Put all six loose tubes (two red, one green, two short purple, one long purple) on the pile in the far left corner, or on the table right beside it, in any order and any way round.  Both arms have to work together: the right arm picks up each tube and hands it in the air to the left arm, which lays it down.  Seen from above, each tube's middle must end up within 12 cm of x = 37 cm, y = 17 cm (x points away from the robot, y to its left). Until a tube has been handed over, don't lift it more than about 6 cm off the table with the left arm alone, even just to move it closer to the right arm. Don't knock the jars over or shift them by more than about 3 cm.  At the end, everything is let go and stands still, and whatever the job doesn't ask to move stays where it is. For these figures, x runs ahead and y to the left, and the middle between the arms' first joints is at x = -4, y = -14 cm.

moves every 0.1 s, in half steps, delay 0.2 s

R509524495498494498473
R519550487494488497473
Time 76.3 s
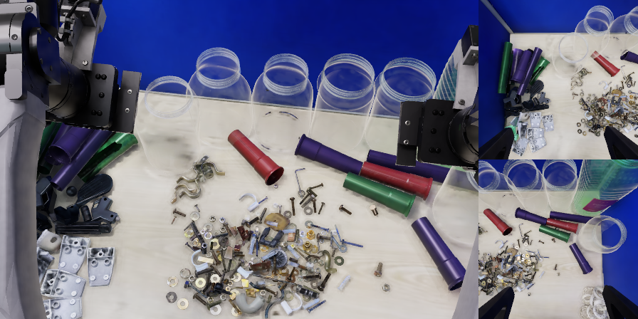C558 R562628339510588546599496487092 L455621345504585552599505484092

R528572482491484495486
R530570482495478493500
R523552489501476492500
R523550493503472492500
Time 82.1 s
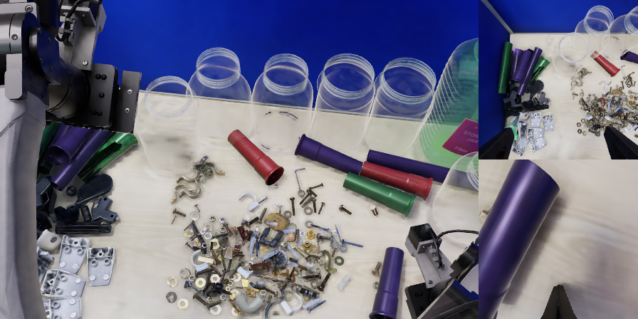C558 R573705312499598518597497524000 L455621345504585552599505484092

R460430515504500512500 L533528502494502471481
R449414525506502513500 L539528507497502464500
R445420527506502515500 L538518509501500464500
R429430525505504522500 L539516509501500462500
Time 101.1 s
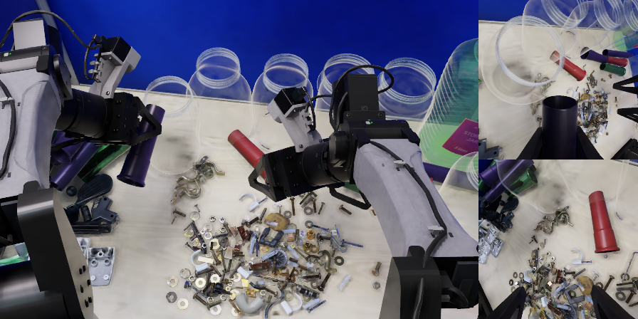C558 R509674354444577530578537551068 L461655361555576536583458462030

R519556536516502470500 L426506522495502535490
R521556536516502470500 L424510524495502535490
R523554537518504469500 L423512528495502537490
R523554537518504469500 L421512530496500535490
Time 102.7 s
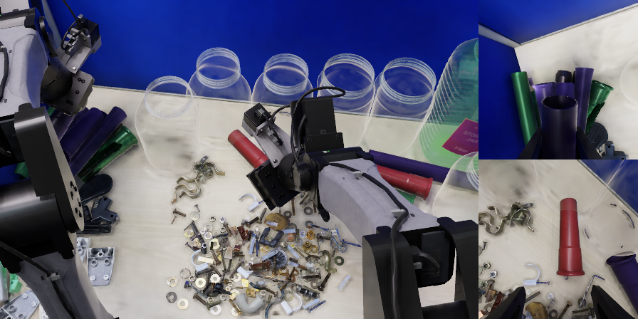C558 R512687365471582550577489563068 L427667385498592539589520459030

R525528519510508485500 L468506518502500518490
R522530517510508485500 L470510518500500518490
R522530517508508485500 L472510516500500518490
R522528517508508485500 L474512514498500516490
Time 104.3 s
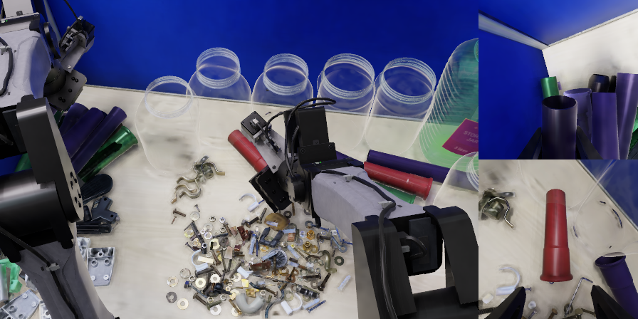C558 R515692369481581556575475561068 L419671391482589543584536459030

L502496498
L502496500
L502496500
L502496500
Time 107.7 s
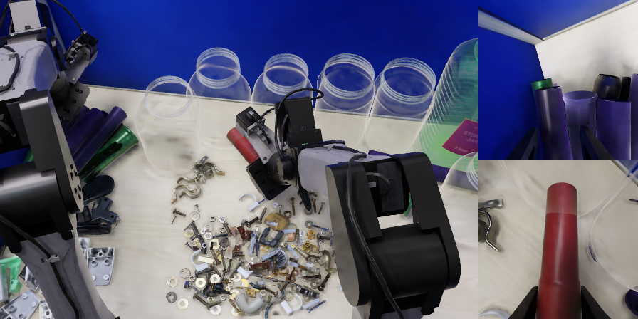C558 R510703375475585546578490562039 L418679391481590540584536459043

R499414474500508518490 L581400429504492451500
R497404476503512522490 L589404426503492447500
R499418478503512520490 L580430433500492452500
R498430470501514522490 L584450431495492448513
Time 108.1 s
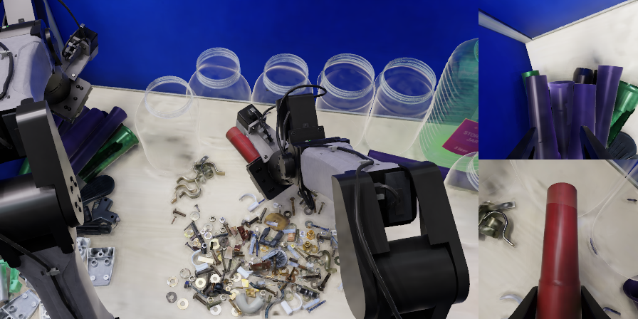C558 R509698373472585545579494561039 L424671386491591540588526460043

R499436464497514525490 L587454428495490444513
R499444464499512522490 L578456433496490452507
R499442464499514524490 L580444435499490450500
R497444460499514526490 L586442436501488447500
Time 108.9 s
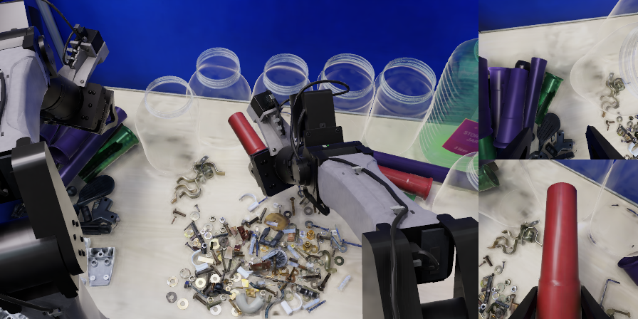C558 R508684367463579548585508552039 L440663372520590540594494466056

R493456463501512524490 L584450449501488449500
R493456459500514528490 L592448448503488445500
R493464465501510524490 L579454455502492453500
R491456465503510526490 L582448463506490451500
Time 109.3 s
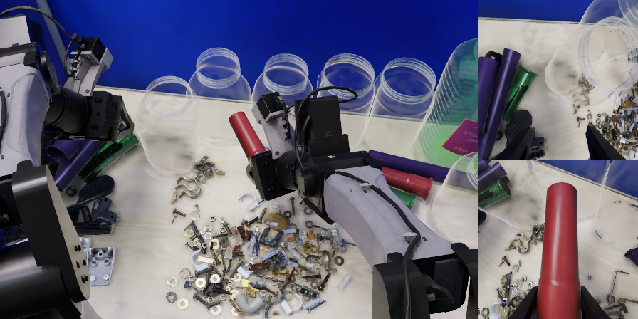C558 R507680362459576550587518545039 L449662365536584540593474473056

R489454463504512528490 L588446466507488447500
R492460469505510524490 L574454468506492455500
R488456471508510527490 L579448470508490451500
R486454470506510529490 L581446473509488446500
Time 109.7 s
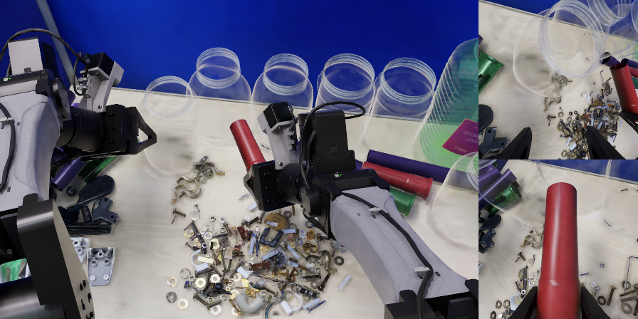C558 R506678356454574549587527541039 L458661359547578541588458479056

R483452462506512533490 L594452461508488438500
R481444466509512535490 L594446463508488438500
R483450478510508529490 L570444479510490450500
R486454486509508525490 L559440486510492454500
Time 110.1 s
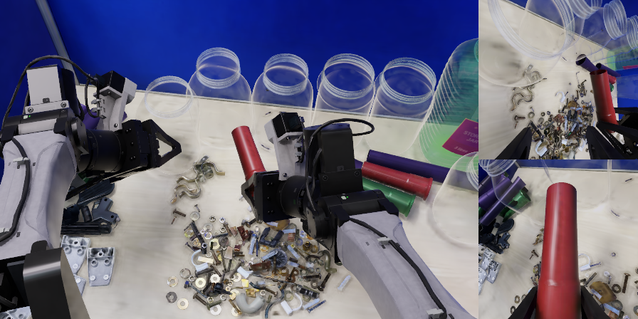C558 R505675351450570551586537534039 L468661353558568544580442485056

R486458488511506523490 L553444491511492458500
R486458486511506521490 L552450483509496459500
R486458488513504519490 L548450484509498462500
R487460490512502517490 L539448489510498466500
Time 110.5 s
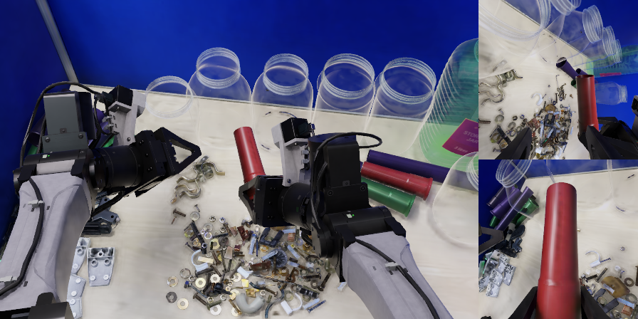C558 R504672348446565553584546529039 L477661349566556550569428490056

R487464492512502515490 L535450489511500472500
R487466490512500513490 L531452490511502474500
R487466492512500513490 L531454488511502476500
R489464491514500512490 L528456486509502477500
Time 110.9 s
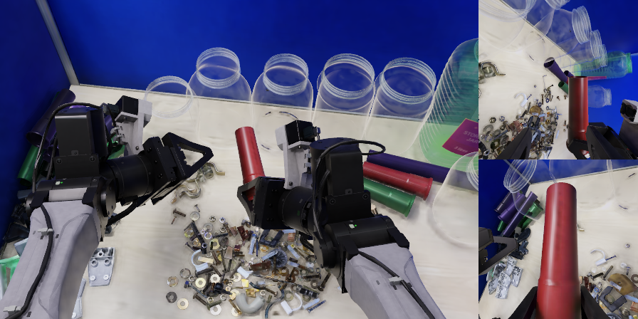C558 R503670346444562555582551525039 L482660347570548553560420493056

R489466491514500512490 L528456484509502479500
R491468493513500510490 L523458489510504483500
R491470495513498508490 L517460492510504487500
R492472497513498506490 L511464492511506491500
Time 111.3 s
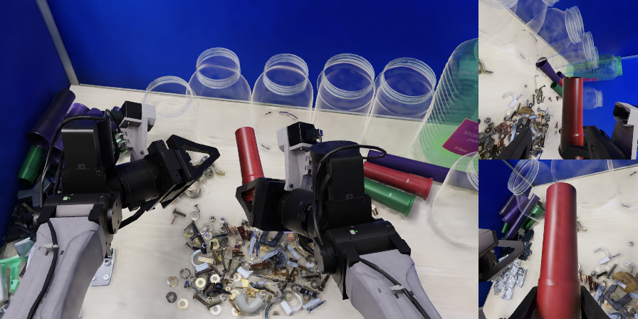C558 R503669345443560556581554524039 L485659346573542555553415494056

R492472497513496506490 L511466491509506493500
R492472497515496506490 L511468489509506493500
R492476499513496504490 L511470489509506493500
R494484499508498503490 L511474491507506493500
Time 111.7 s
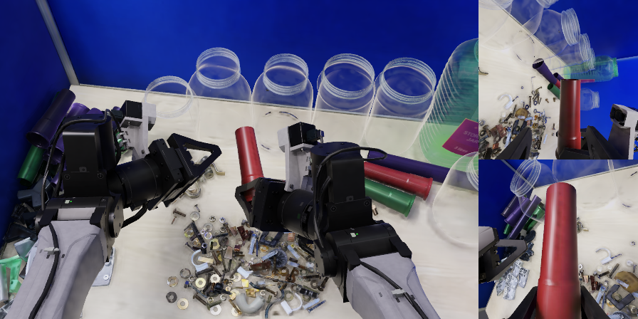C558 R502668345443559556580555523039 L486658347573540556551415494056

R496494501 L507484493503506496500
L505494495
L502496498
hold
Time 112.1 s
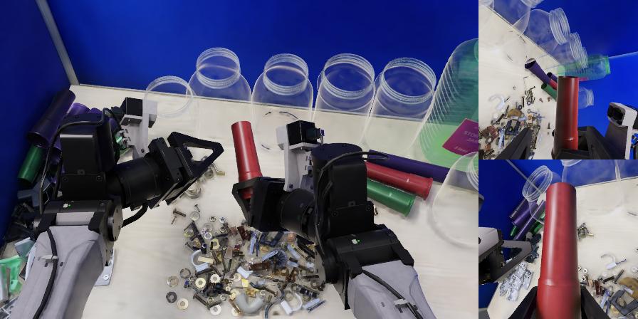C558 R501665345440555559578555528039 L487655346575536555549413490056

hold
hold
L518502514502500502500
L540504527
L554506541504500503500
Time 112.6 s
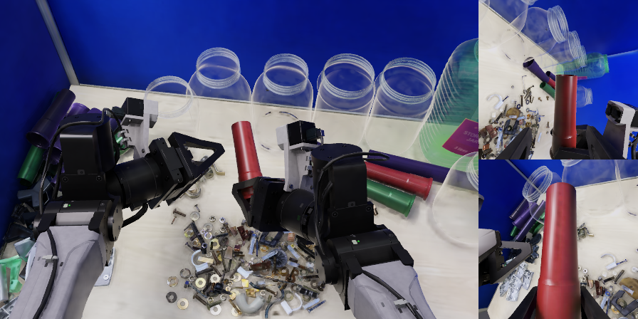C558 R501665345440555559578556528039 L487655345576535554548413489056

L552510558506494503500
L538508562508488503500
L530500561510486503500
L513490551510486503460
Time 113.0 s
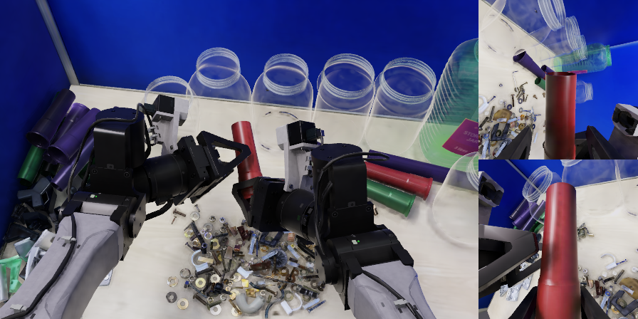C558 R501665345440555559578556528039 L497658347580536548547413487056

L500486542510486503460
L493482535510486503463
L491484536510486503469
L491486536508486503470
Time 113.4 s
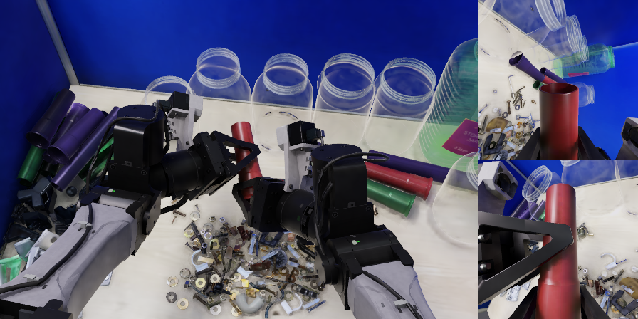C558 R501665345440555559578556527039 L501659350580536548547413486032

L491486536508486503470
R500500498500500500530 L490486534508488503490
R499502496498498500530 L490488532508486503490
R497504494496496501526 L489490526506488503490
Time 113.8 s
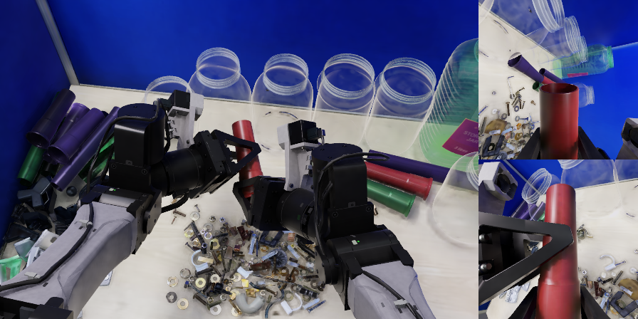C558 R502665345441554560579555527040 L501659350580535549547413486031

R499504494 L497498504
R502504498 L501506492
R502504500 L504508487496506499490
R527492488499498494500 L506508487496506499490
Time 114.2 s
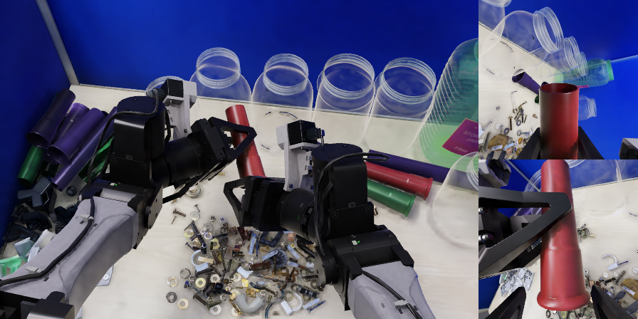C558 R501665345440554559578556528068 L500657355575534557550415486031

R550482479501494490500 L504508487496506499490
R570482481501486480500 L474506487495506505490
R577484490502478471500 L444504487491506509490
R549494492501478476500 L446504489493506509490
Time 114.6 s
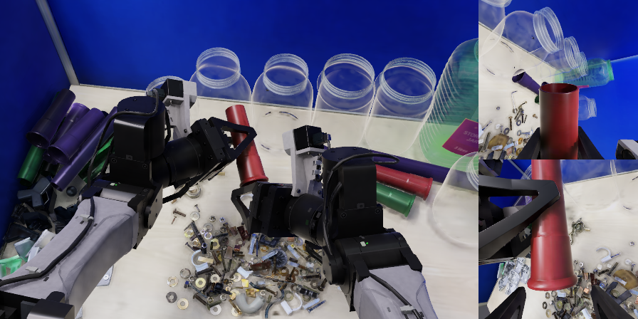C558 R504666342440557557579555527068 L500657355575534557550415486031

R537514491495474474480 L441496483492508515490
R533526494493472475480 L438498474489514522490
R541522505494474472490 L424496474486512528490
R546524512498474470500 L419506468482514533490
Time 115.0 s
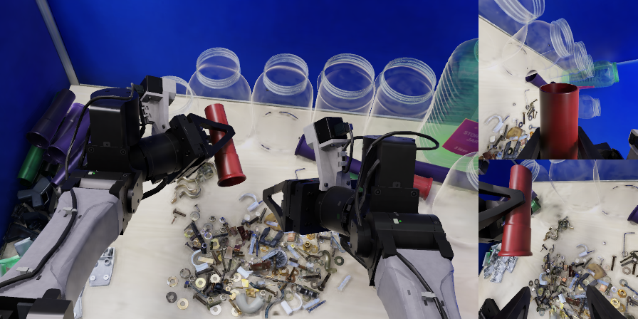C558 R514664342444563554583544534058 L492657356573539556553416489031

R544526512498472470500 L422528460472516534490
R544526512498476470500 L430540455468514530490
R551534520497474464500 L433546454468512530490
R560540524497472458500 L436546456468510532490
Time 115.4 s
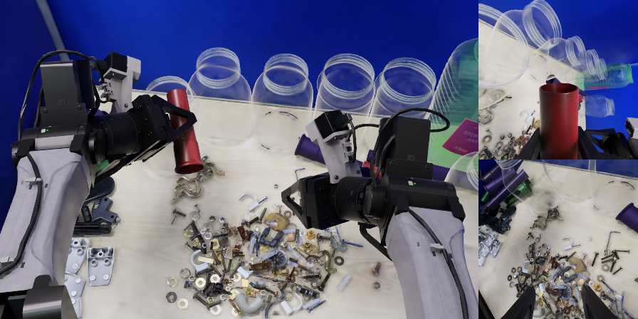C558 R521668345447572545583533545048 L476651358565553554567426491031

R569548531494470454500 L431552467468508536490
R572552529494470450500 L430558471467506539490
R572552527493470448500 L432568475467504539490
R572552525493470448500 L435572478467502539490
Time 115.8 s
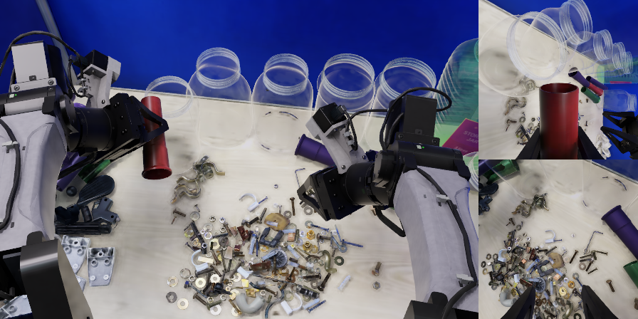C558 R527673350454580538580519557048 L465654358557567547578437496031

R574552527493470448500 L437578484469500538490
R576552526491470449500 L440580490469498538490
R578552524491470449500 L443584493469496538490
R575548520491472449500 L445582497471496538490
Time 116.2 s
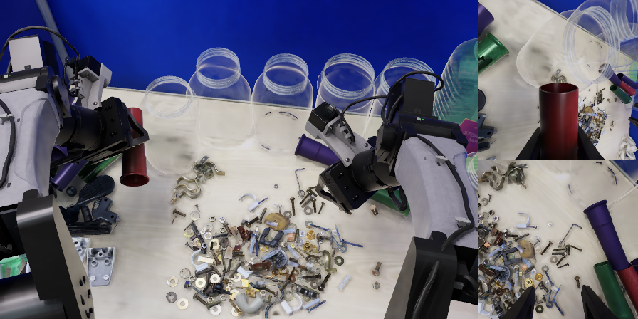C558 R535680356468589532572501569048 L457663360543581539588452502031

R560536510491480461500 L461562495480498529490
R558530511491482465500 L466552500483500526490
R552524511492484467500 L474544503487502524490
R550524512492486469500 L478546503485502522490
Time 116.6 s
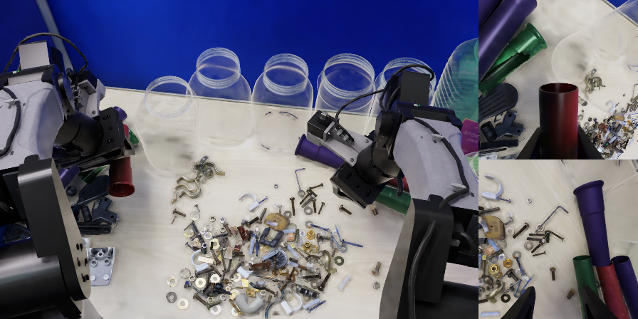C558 R543686359482594527561489579048 L450673361529591530594467510031

R547524506492488473500 L480542501486502520490
R541522505493490475500 L482534498488502518490
R537518505493492479500 L484528498488502516490
R536516509495494480500 L488524498490502513490
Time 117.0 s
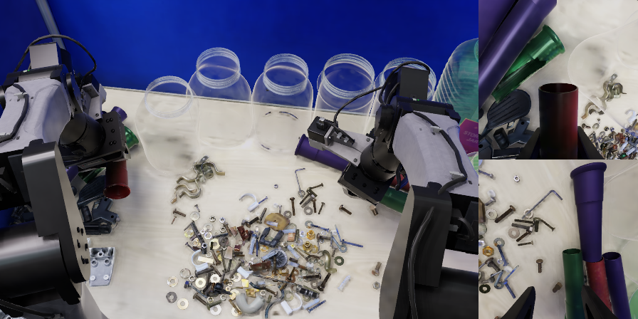C558 R547688360490596525553484583048 L447678363521594526596475511031

R534514512495496480500 L489524495489502511490
R534514512496496482500 L491524493487502512490
R534514512498496482500 L491526493487502512490
R530512510498498484500 L493522491489502509490
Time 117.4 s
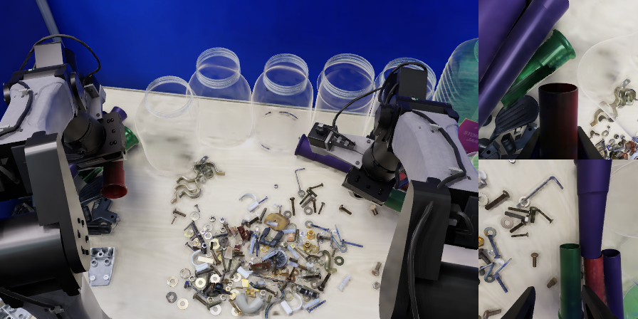C558 R550690360496597524547481586048 L445681364516596525598481512031

R525512509496500488500 L494516489491500507490
R521512505497502490500 L496512486491500505490
R519512506495504493500 L498512486490500503490
R519510506497504492500 L500512484490502503490
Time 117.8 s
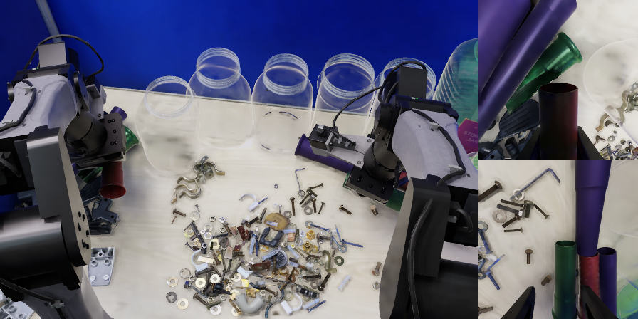C558 R551690361498597524544479587048 L445682365513596524598484512031

R519510506497504492500 L500512484490502503490
R517508504497504492500 L502510486490502503490
R512504502497504496500 L502508486492502501490
R508500503 L502504488494500501490
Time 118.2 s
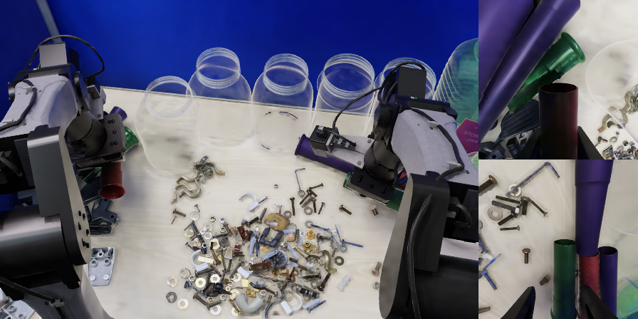C558 R552691361501597523544479588048 L444683365511597523598486512031

R504500499 L501502490
L501502490
L503500492
L501500496
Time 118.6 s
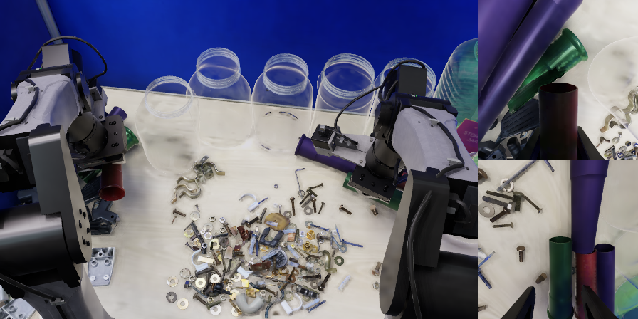C558 R554691362502597523544479587048 L444683365510597521598487512031

hold
hold
hold
hold
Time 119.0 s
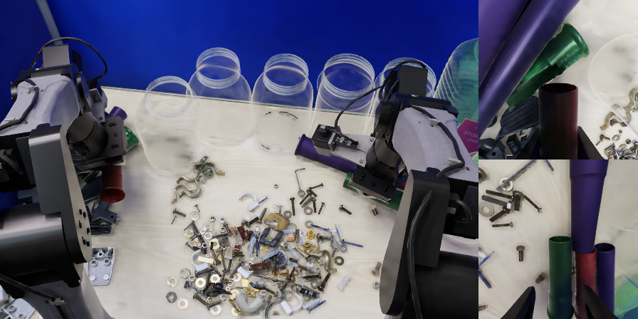C558 R554691362502597523544479587048 L444684364511597520598487512031

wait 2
R498518500500500500500 L503514494
R496536503500500498500 L506526487498500498490
R495554507 L507540479
R493566505497498496500 L509552475
R495560509 L506548487
R497550510 L504540501
R495536511 L502530512506500501490
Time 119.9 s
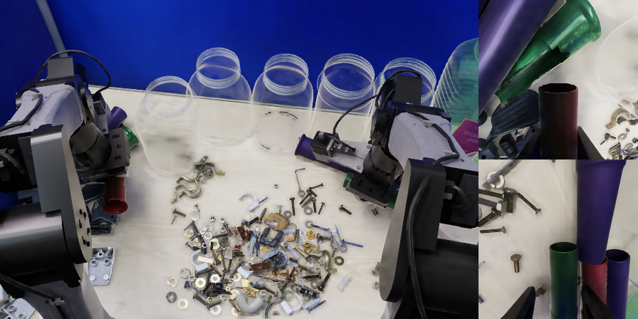C558 R554697362502598521545480587048 L445688361511598516598486512031

R495528509 L501530508
R493520505 L501526504
R492516501 L500522500
R492514497 L500518498
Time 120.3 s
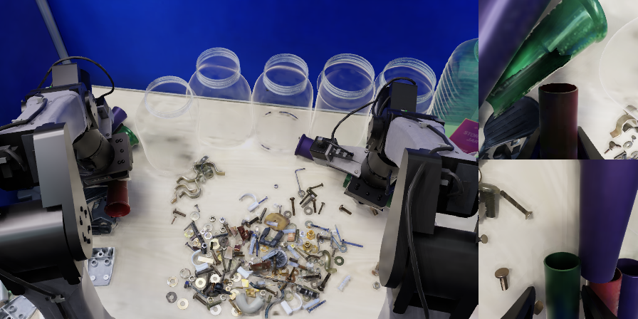C558 R555703364503598521545479587048 L446691361511598518598487511031

R491514495 L502518498
R491512495500498498460 L501518496500500500524
R491512495500498498460 L501518496500500500524
R491510495498498498469 L501514496500500498521
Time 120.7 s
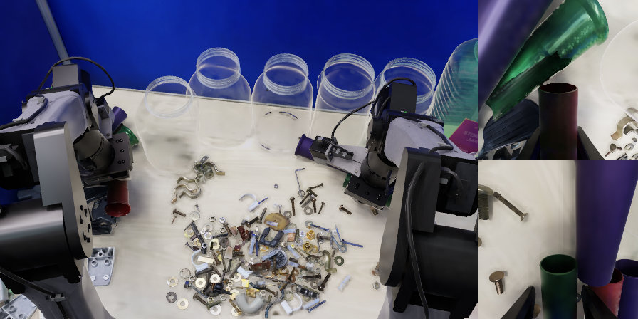C558 R555704365503597522545479587048 L446691361511598518598487511031

R491510495498498500470 L500508500
R493510495498498500470
R493508493
R487480490497500504490 L499480494
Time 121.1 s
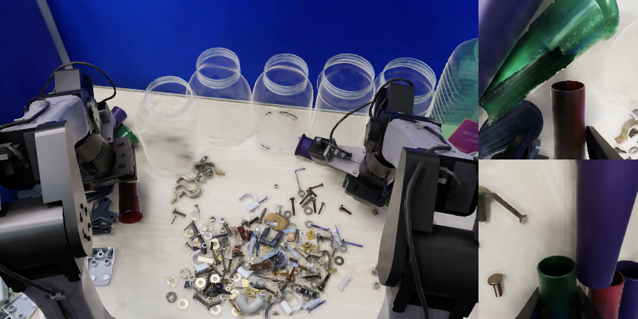C558 R555704365505597523545478587031 L446693361511598518598487511054

R478452487495504509490 L498460488502500498500
R455420484490512519490 L501432480507498491500
R435390480486518530490 L507404475512498486500
R420374488487526540490 L519386463521498479500
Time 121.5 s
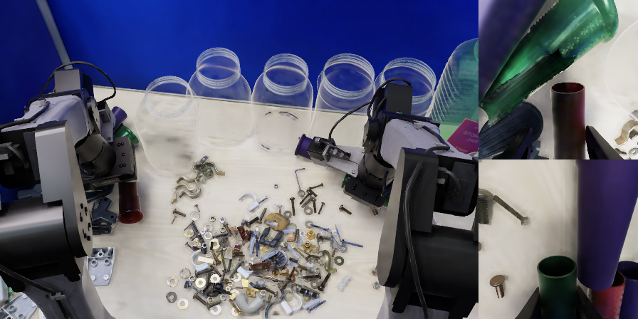C558 R554704364504598521546479586031 L446693361511598518598487511054

R412372487488530546490 L532386453525498473500
R406390478482532551490 L553404443524498467509
R406404472478534551490 L567420439521500463509
R428422475483526541490 L555444455514500470505
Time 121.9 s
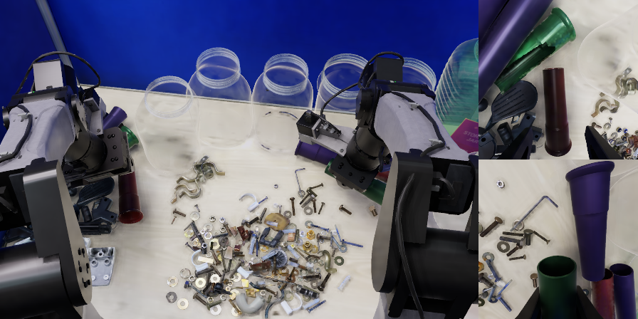C558 R543692364492599515557492582031 L448679357517594530597479511056

R430428477485526540490 L559450460516498470500
R427430479485526542490 L569452459518496469500
R436432486489522538490 L564454463518496471500
R430426493489522540490 L571444475524496471500
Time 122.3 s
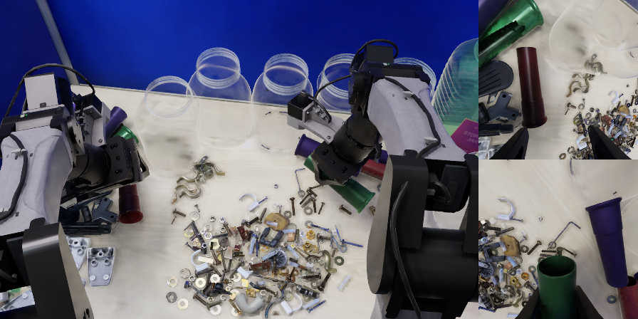C558 R534687362479597509566507575031 L454674350527589536594468509063

R429426493489524542490 L576444480526496470500
R435430494489522538490 L572454478523498473500
R430430491489524540490 L574448478524496471500
R429426493487526542490 L576446480526494470500
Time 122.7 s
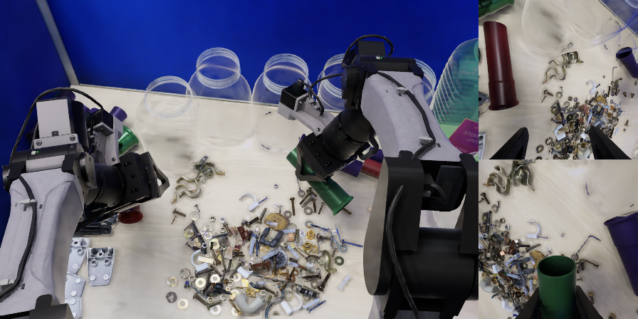C558 R526683361466594506572522566031 L463671343536583542590457509063

R435428494489522540490 L570452481525496473500
R433422495489524542490 L570446481524494471500
R433418495492524543490 L568444483524492469500
R437420496493522541490 L563446486524494471500
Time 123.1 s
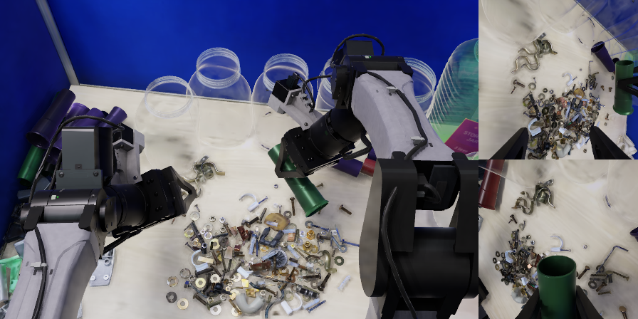C558 R516680360452588503575539554031 L475668336545574550584446505063

R439416496495522539490 L551446489525490473500
R445418497497520539490 L538448497523488477500
R449422497499520536490 L532450498521488479500
R455426498500516532490 L525450503522488481500
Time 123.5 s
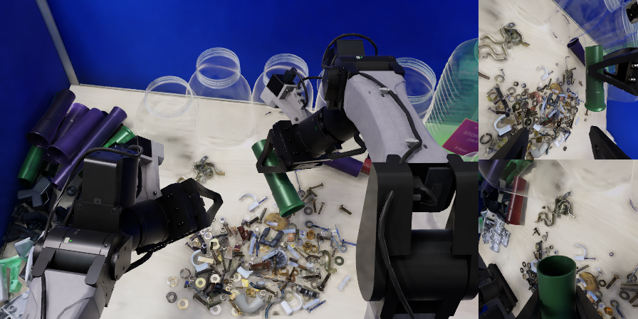C558 R508676359441581502574553542031 L485664330554564555576435501063

R466434500504512528490 L513456508518488486500
R462426501504514530490 L517454504520488483500
R456420500501518536490 L526446499523490479500
R460424499504512532490 L520448499524490483500
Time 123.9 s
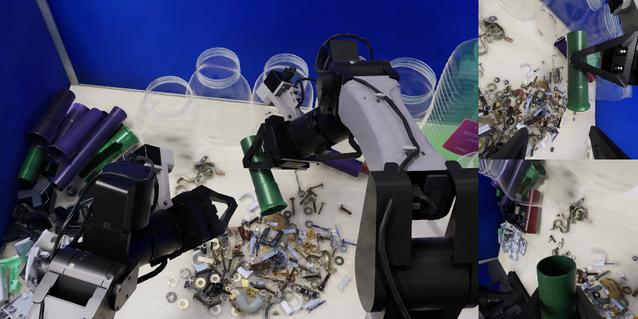C558 R503673358434575504572561533031 L490662328557558558572430500063

R470430502507508525490 L507452509520490485500
R482438504511502519490 L496458519517488490500
R488444502510500515490 L494466517515490492500
R490446499512500515490 L496468515515494494500
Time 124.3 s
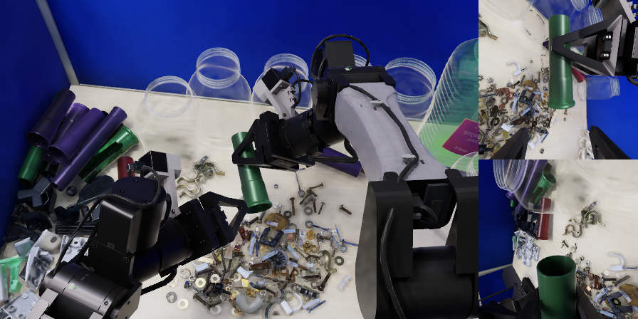C558 R498670358429570506569568526031 L494660326560552561568426496063

R490446499512498515490 L496468513515494494500
R492452499512498513490 L499472510514496496500
R496468501507498509490 L499480506510498497500
R499484504 L499488504
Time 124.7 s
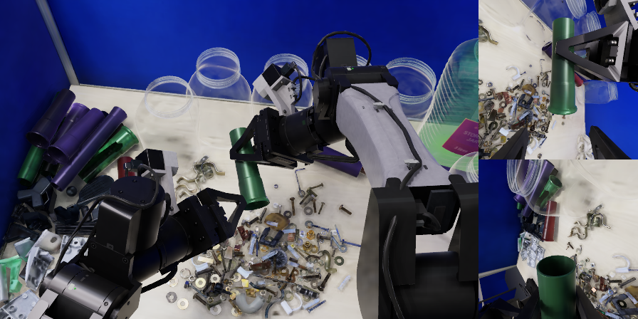C558 R497666358426567508566570527031 L493658327559549564567425496063

R503492504 L500494502
R503496506
R503496506
R503498504
